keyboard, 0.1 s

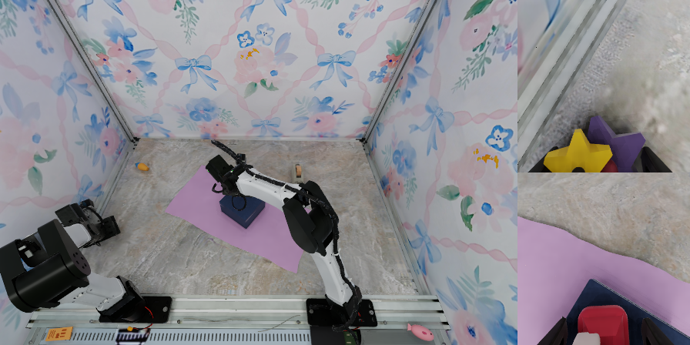R -62 726 512, 8 82 57, 99 -1 -11, 58. L -554 803 374, -27 82 50, 88 -1 48, 65. Camera 822, 0 78 62, 100 -1 0

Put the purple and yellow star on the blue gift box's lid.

L> x9
